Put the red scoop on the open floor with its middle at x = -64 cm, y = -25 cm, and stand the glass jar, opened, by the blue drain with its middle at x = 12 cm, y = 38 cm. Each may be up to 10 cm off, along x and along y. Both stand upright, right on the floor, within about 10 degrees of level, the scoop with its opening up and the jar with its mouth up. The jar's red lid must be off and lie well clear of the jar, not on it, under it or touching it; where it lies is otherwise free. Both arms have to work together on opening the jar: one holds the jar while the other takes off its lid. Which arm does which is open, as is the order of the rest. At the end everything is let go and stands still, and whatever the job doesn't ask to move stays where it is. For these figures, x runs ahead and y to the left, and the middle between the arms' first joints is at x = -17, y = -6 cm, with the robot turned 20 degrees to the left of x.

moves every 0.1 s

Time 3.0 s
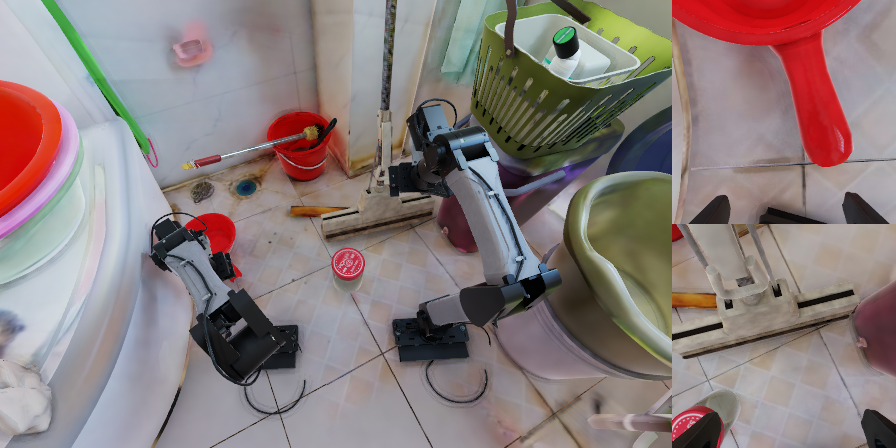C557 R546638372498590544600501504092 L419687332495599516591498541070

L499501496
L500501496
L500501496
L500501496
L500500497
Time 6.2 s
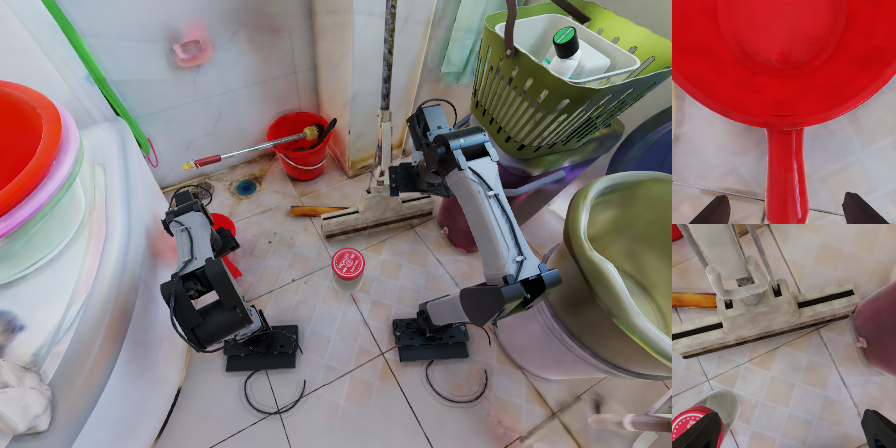C557 R546638372498590544600501504092 L417688348491599512576499565070

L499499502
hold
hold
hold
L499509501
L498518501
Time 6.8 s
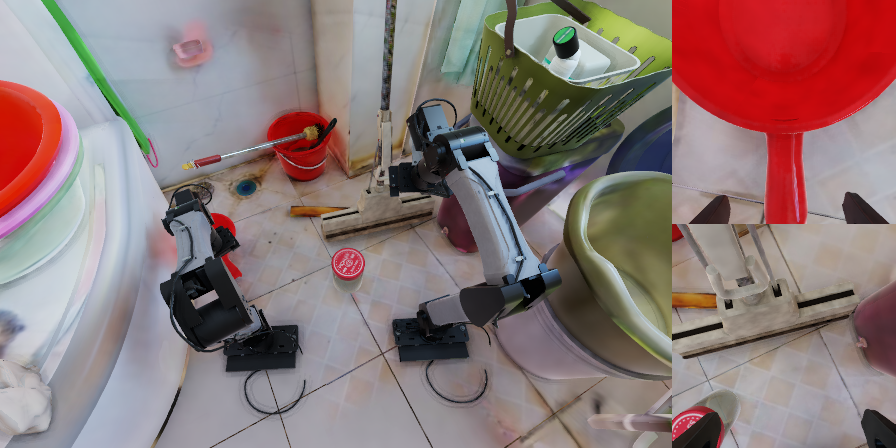C557 R546638372498590544600501504092 L416688350490599513576499565070

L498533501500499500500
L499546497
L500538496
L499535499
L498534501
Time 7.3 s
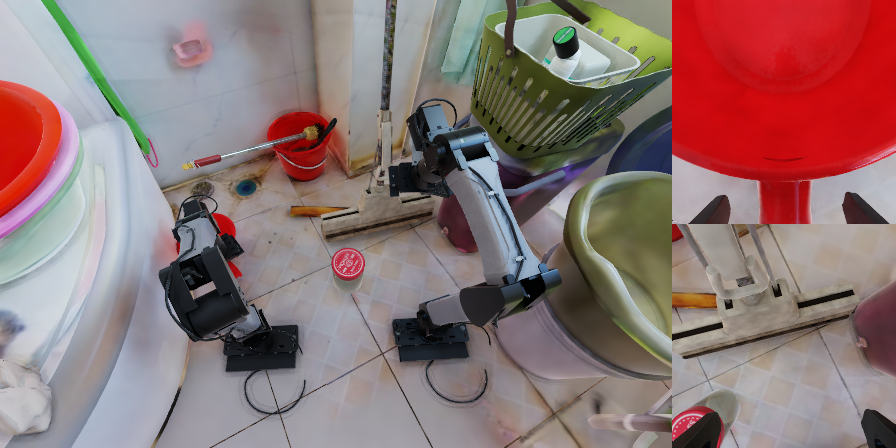C557 R546638372498590544600501504092 L416700350490599512575500566070

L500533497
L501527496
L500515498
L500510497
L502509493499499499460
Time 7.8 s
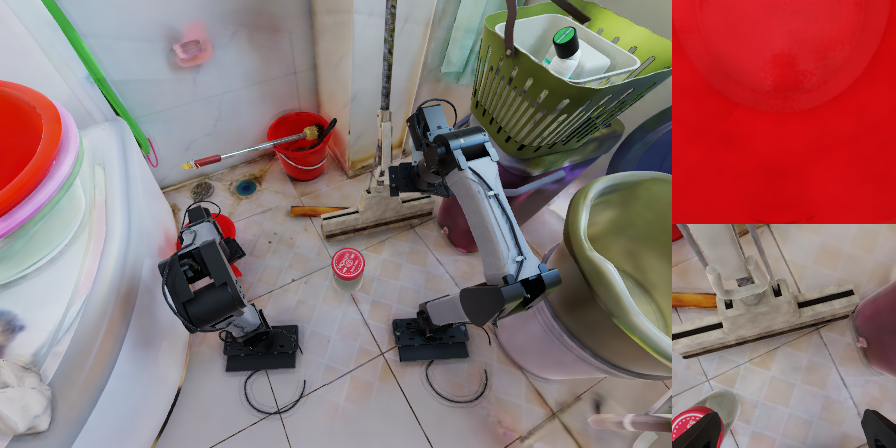C557 R546638372498590544600501504092 L415706352489598514575499566061

L504509491497499499460
L505509490497499498460
L505510489497500498466
L505509489497500498467
L505508490497500498467
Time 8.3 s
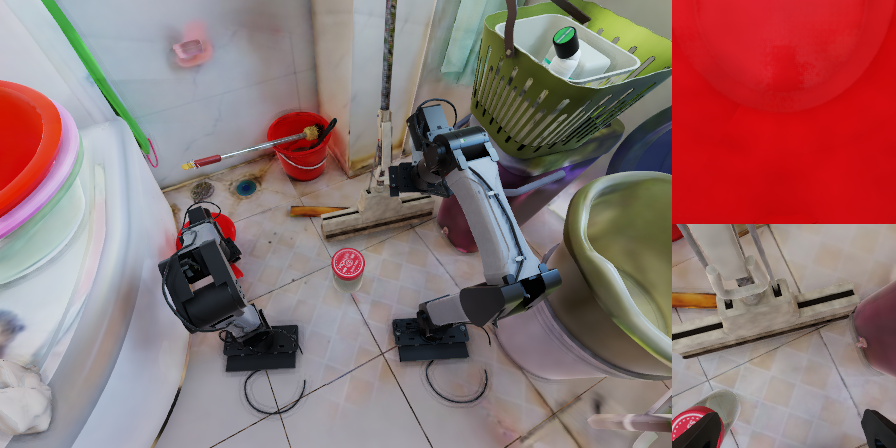C557 R546638372498590544600501504092 L415706352488598515575499566034

L506504491497500498490
L506500491497500498490
L509488493497501498490
L511476494497502498490
L516457498497505498490
L516440504499507500490
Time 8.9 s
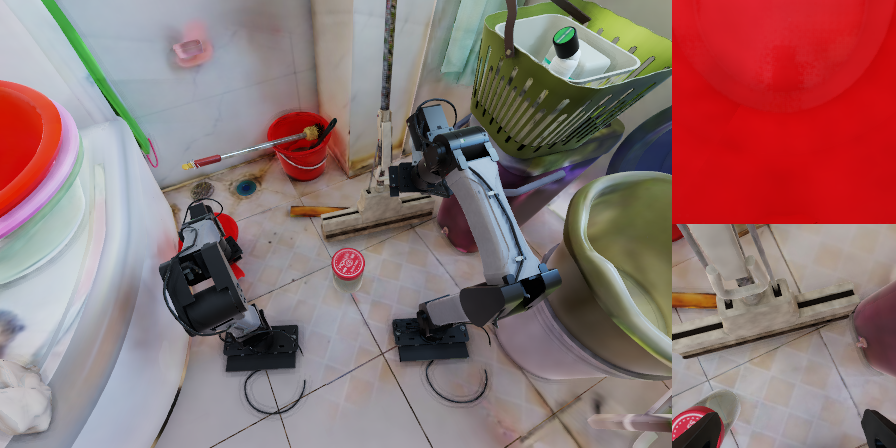C557 R546638372498590544600501504092 L418701351491599512577500564034

L521433506501508500490
L528435500500508500490
L537451491497507499490
L541463486496505498490
L538472484496503499490
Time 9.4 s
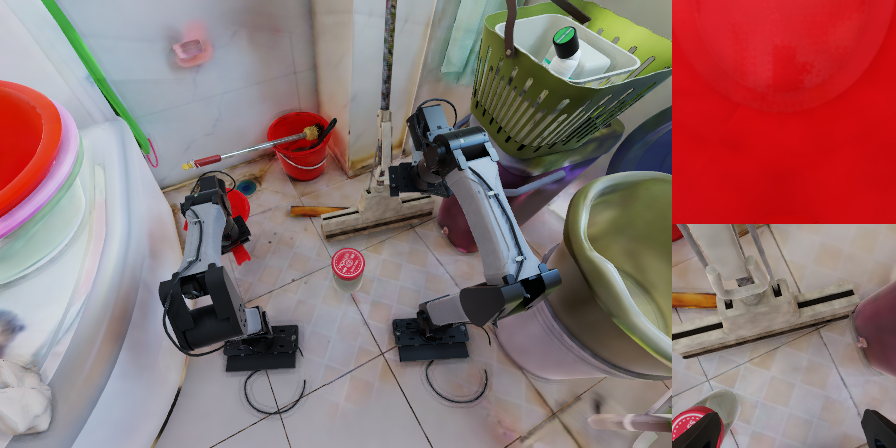C557 R546638372498590544600501504092 L430682355492599515585499553034

L537473486497501499490
L537472489499500500490
L536472490501500501490
L532474490501499501490
L525477490
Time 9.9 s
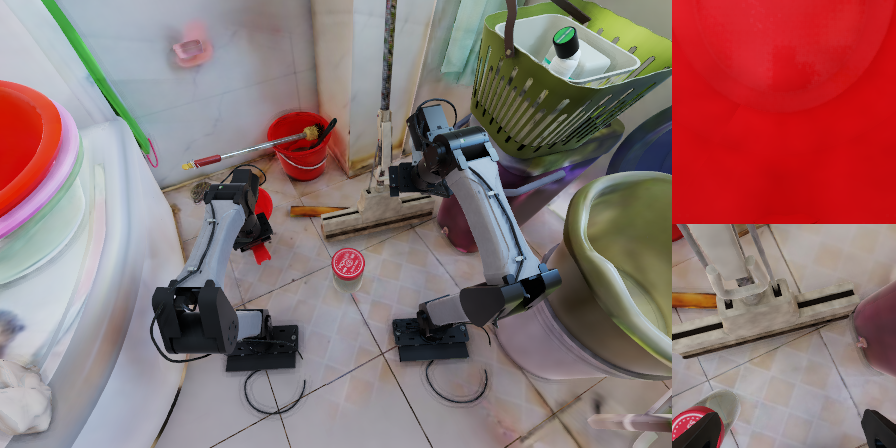C557 R546638372498590544600501504092 L446675353493599513588500547034

L519479491501497501490
L515481492
L511483493501498501490
L508484494
L506486495
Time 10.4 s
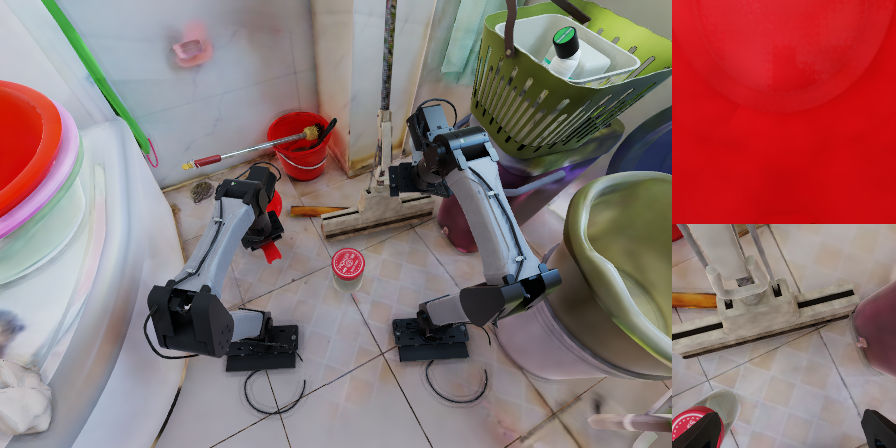C557 R546638372498590544600501504092 L452672352493599513588500548034

L506487495
L506487495501500501490
L505487495
L504488496
L502489496
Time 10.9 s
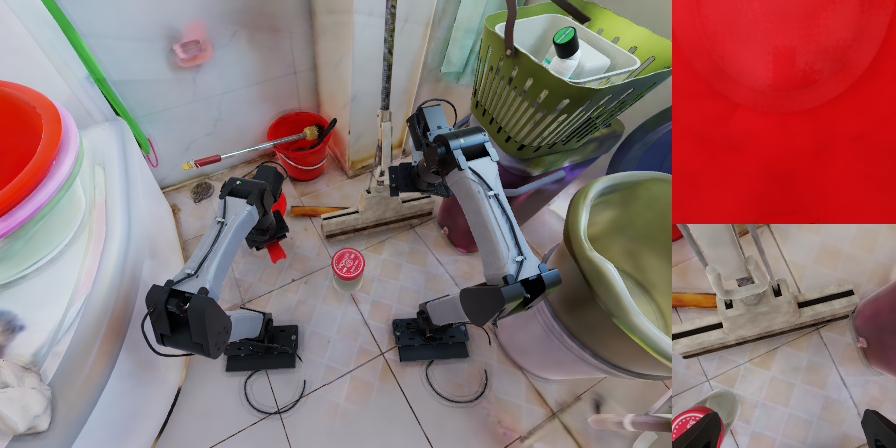C557 R546638372498590544600501504092 L456670351493599514588499548034

L499491496
L498491497
L497492497
L497492497
L498492497
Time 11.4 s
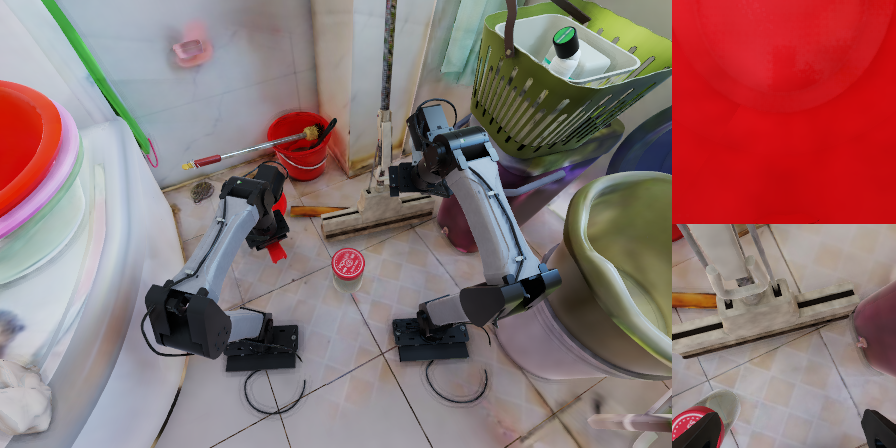C557 R546638372498590544600501504092 L456670351493599514588500548034

L498493497
L499495498
L499497498
L499498499
hold
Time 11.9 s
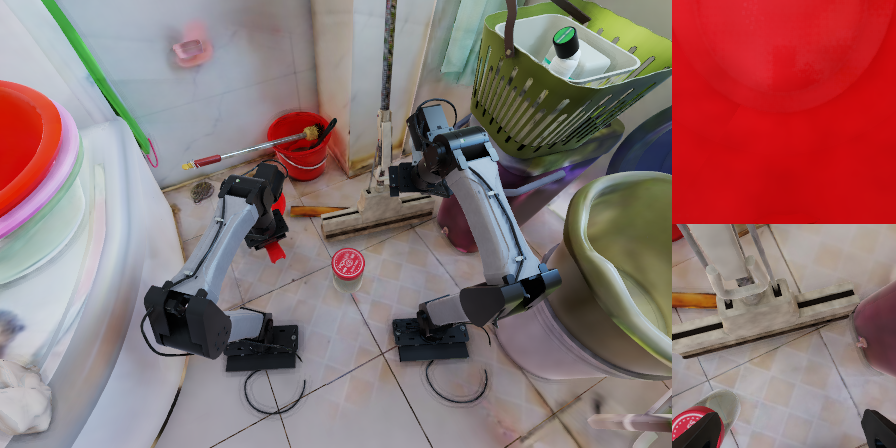C557 R546638372498590544600501504092 L455669350492599513588501548034

hold
hold
L508499497501502500490
L517499494501504500490
L529500489500507500490
L535501486500507500490
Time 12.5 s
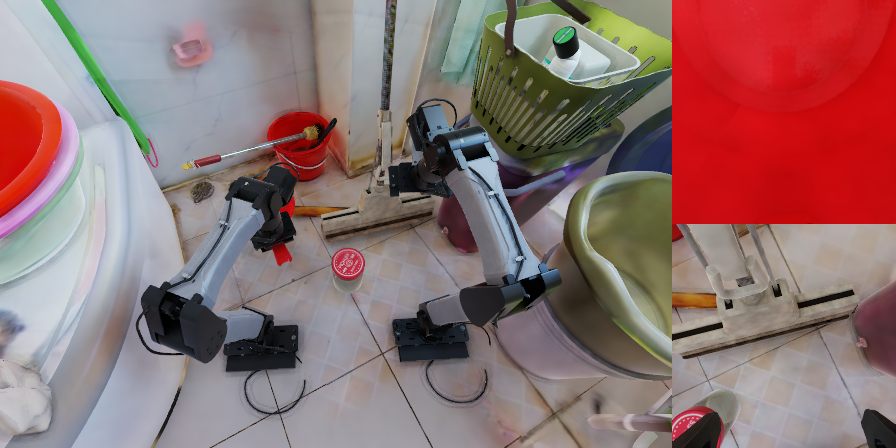C557 R546638372498590544600501504092 L462668348493599515591500541034

L537502484499507500490
L537501482499506500490
L535501480499505500490
L536502480499505500490
L524503487
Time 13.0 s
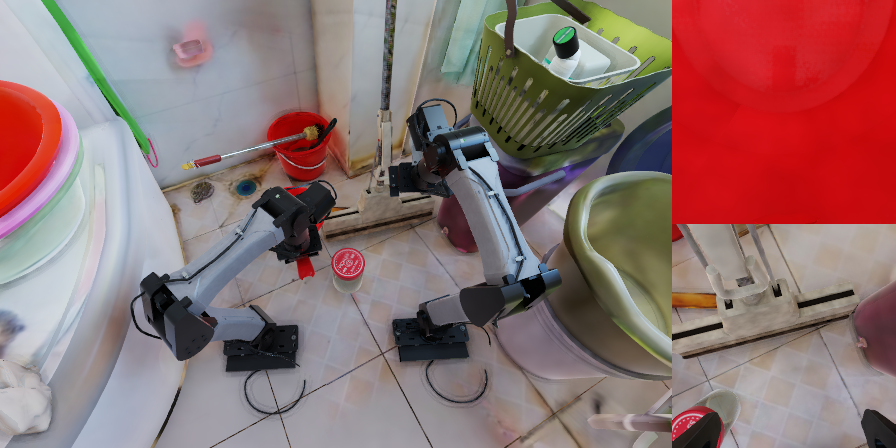C557 R546638372498590544600501504092 L479667340497599517597498526034

L521504483499503502490
L521504478499506503490
L526504470498510503490
L518504478498506502490
L515504477498505503490
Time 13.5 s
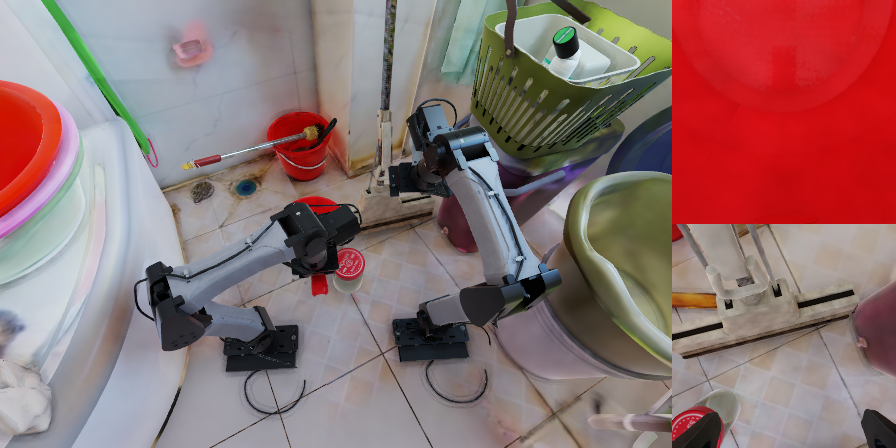C557 R546638372498590544600501504092 L488667330500599517599498513034

L516505473499507503490
L521505465499511503490
L515505474499507503490
L509505474499506504490
L506505470499508504490
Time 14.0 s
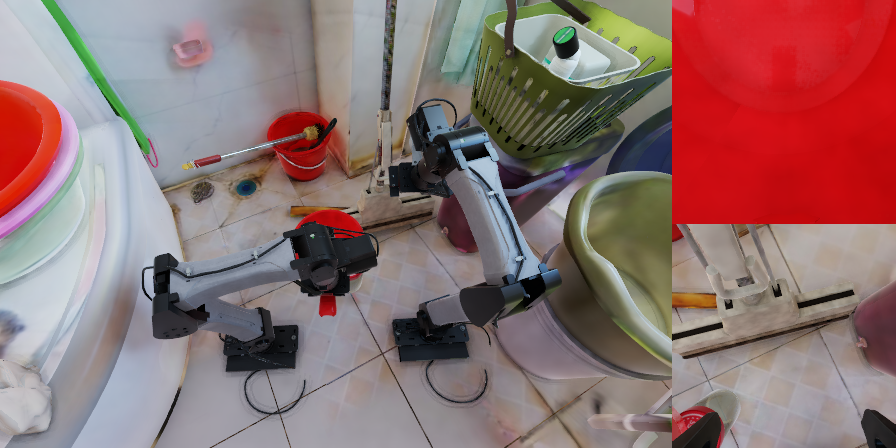C557 R546638372498590544600501504092 L496667318503599517600498497034

L507505461499512504490
L503505472499508504490
L499505472500507504490
L497505469500508504490
L497505459500512504490
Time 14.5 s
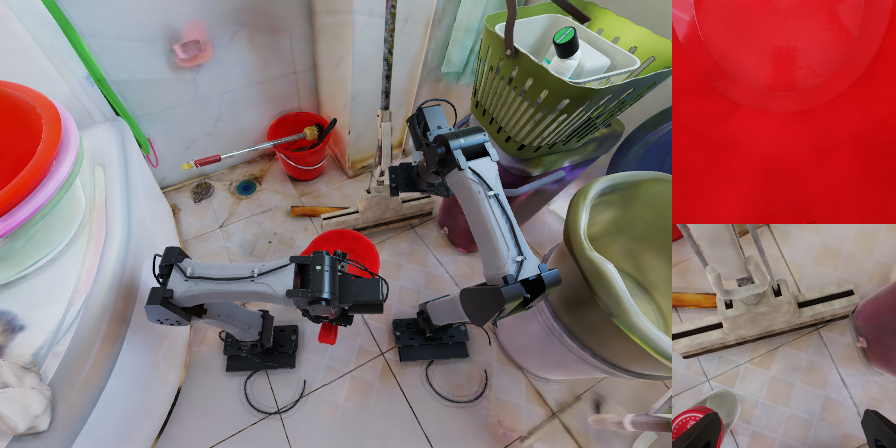C557 R546638372498590544600501504092 L498667302506599516598498478034

L496505471500507504490
L495505472501507504490
L495505469501509504490
L496505463501512504490
L498506462501514504490
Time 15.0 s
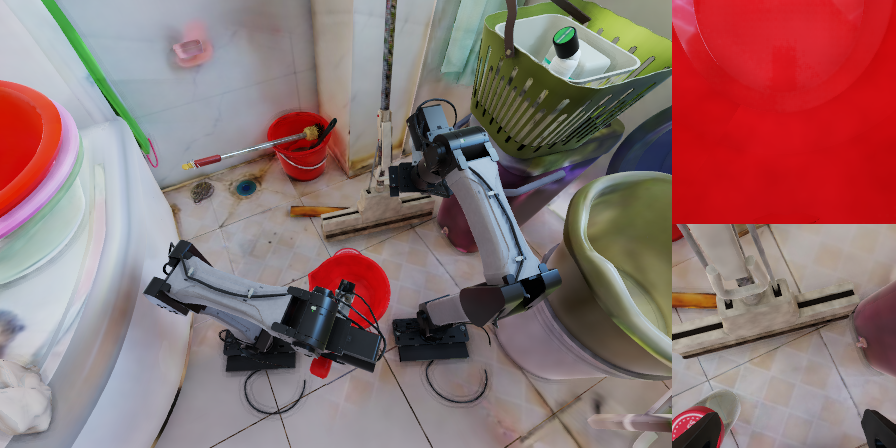C557 R546638372498590544600501504092 L498667287509599514592497460034

L498507461502514504490
L499507466502513504490
L501508465502514503490
L503508464502515503490
L504508467502514502490
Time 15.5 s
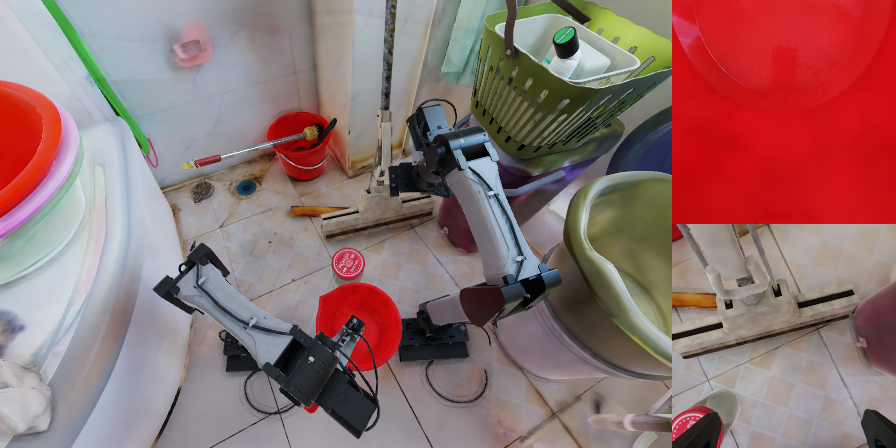C557 R546638372498590544600501504092 L497668271510599513580500440034

L509511466501516501490
L513514464501519501490
L517516460501524501490
L519518458501527500490
L520519459500529500490
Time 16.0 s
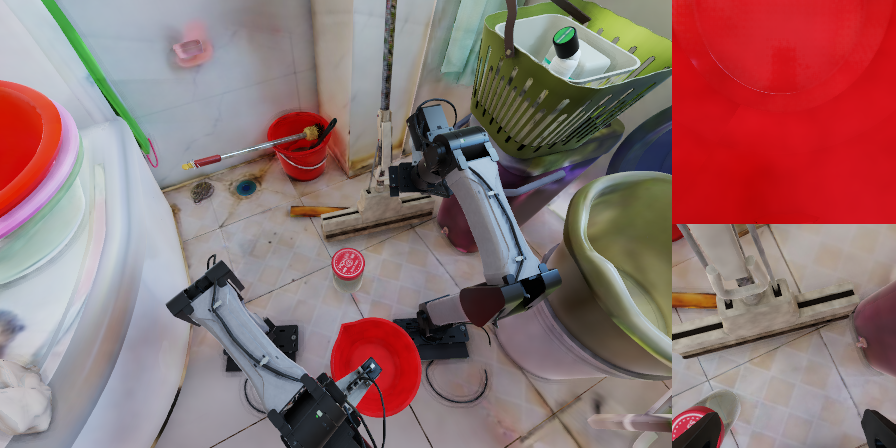C557 R546638372498590544600501504092 L500672257512599511562501421034

L520519459500530500490
L521519458500530500490
L521519456500531500490
L519520456500531500490
L518520457499531501490
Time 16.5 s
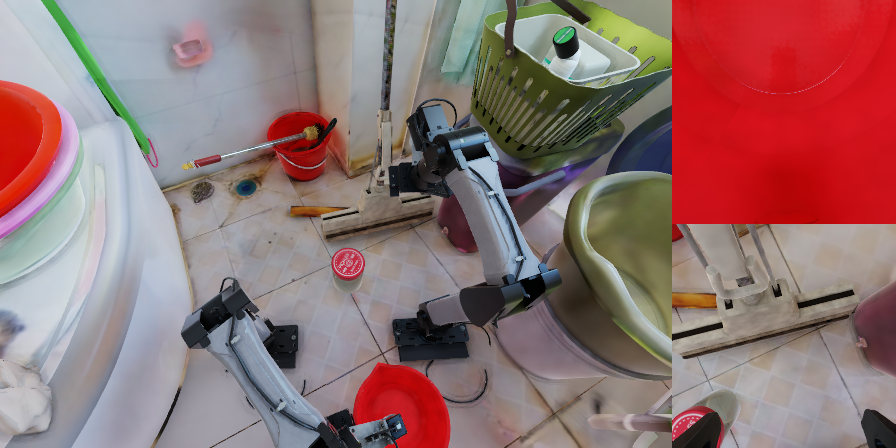C557 R546638372498590544600501504092 L507677242516598507531502405034

L516521458499532501490
L515522459499532501490
L513523458499532502490
L512524457498532502490
L512524457498532502490
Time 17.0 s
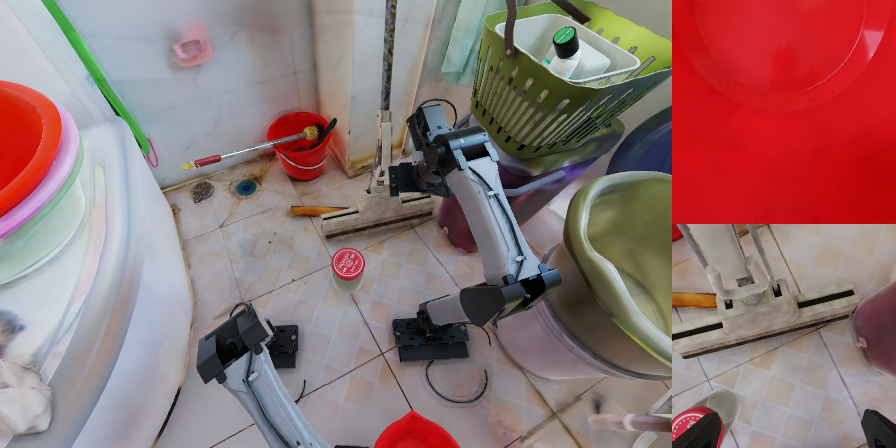C557 R546638372498590544600501504092 L512683230518598503495504400033

L511525457498533503490
L511524456497533503490
L510525456497533503490
L509525456497533503490
L509526455497533503490
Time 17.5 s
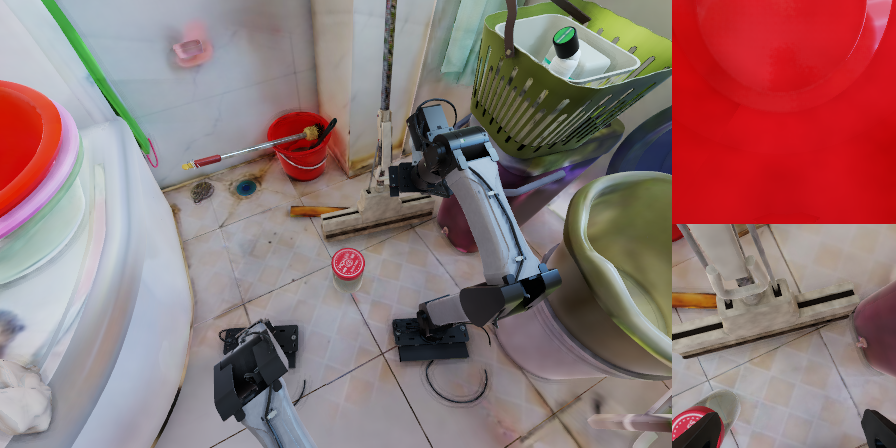C557 R546638372498590544600501504092 L516689217516599497460504408033

L509526455497534503490
L508526456497534503490
L507527457497534503490
L506528458498533503490
L504532462498533504490
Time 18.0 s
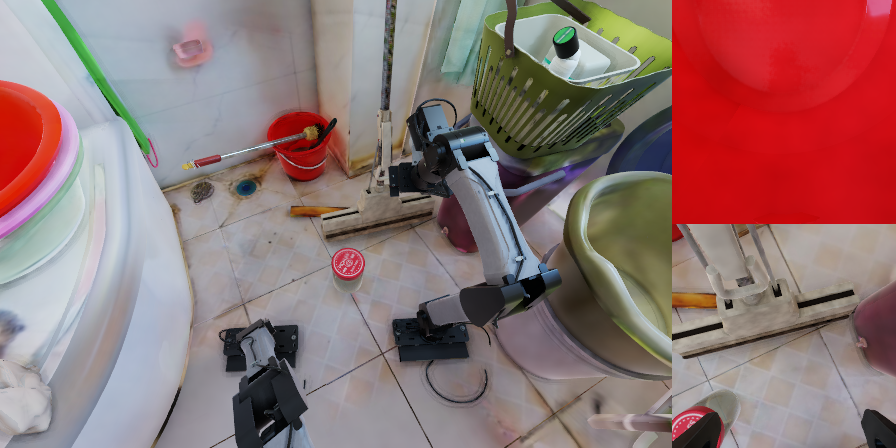C557 R546638372498590544600501504092 L521695203515599492430504429033

L502537466498533504490
L498539475498529505490
L497538479498525504490
L496530482496517504490
L497524484495512503490
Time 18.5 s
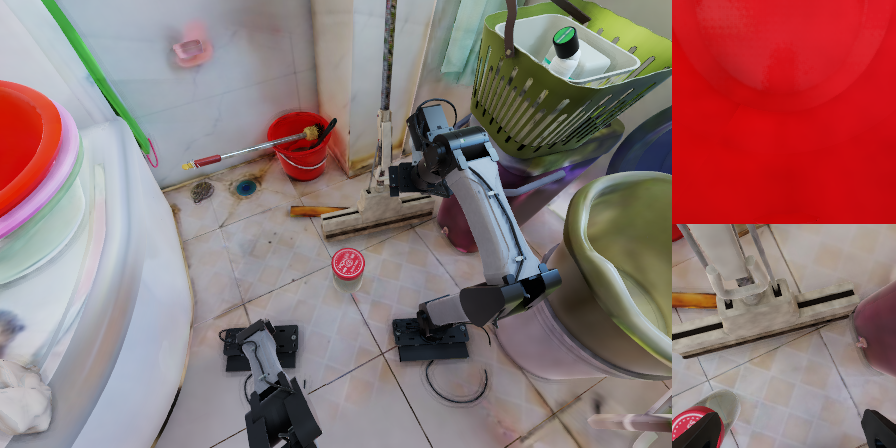C557 R546638372498590544600501504092 L522704198510599491413504450033

L496519486495508504490
L495519489496506504490
L494519491497504505490
L493519491497504505490
L493519492497503505540
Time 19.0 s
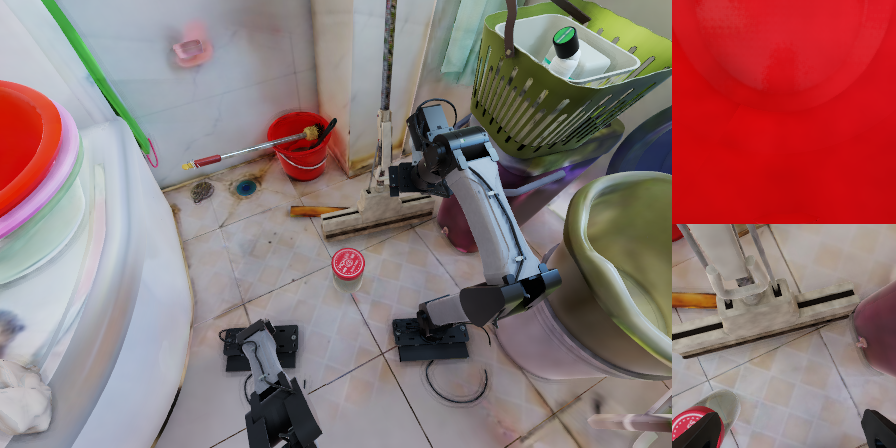C557 R546638372498590544600501504092 L523704197511599488412504453037

L493519492498503505540
L493496497499503505540
L493473503500502505522
L495447507500501503516
L496429509500500502507
